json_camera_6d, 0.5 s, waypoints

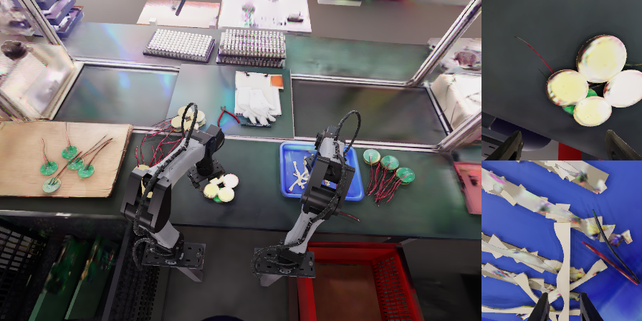R 291 64 1039, 2 50 87, 36 80 -47, 29. L -120 78 956, 0 55 83, 86 -43 29, 75. Camera 964, 2 -50 -87
{"right": {"position": [0.291, 0.064, 1.039], "rotation": [0.932, -0.325, 0.160, 0.361, 0.805, -0.471], "gripper": 0.029}, "left": {"position": [-0.120, 0.078, 0.956], "rotation": [-0.516, -0.716, 0.471, 0.857, -0.428, 0.288], "gripper": 0.075}}

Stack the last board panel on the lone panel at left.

{"right": {"position": [0.293, 0.024, 0.971], "rotation": [0.932, -0.304, 0.199, 0.363, 0.805, -0.468], "gripper": 0.030}, "left": {"position": [-0.118, 0.111, 1.017], "rotation": [-0.498, -0.714, 0.492, 0.867, -0.417, 0.272], "gripper": 0.076}}
